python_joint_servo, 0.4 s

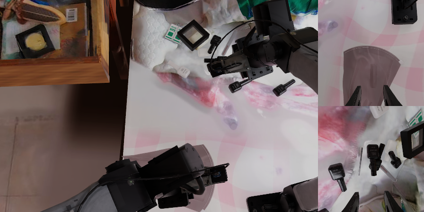R joints 6 97 67 -38 -6 -96, 378 -251 91, 35 15 -93, 91 21 37, 38. L joints -72 91 63 -34 7 17, 97 -61 120, 2 -49 -87, -100 1 -3, 35. Camera 67 7 815, 29 -4 -96, -15 -99 0
right.servo_j([0.107, 1.701, 1.165, -0.667, -0.106, -1.682])
right.gripper.move(0.038)
left.servo_j([-1.262, 1.584, 1.106, -0.599, 0.123, 0.297])
left.gripper.move(0.035)

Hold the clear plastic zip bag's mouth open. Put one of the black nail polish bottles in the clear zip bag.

right.servo_j([0.118, 1.709, 1.164, -0.655, -0.125, -1.683])
left.servo_j([-1.264, 1.584, 1.118, -0.598, 0.127, 0.294])
left.gripper.move(0.034)
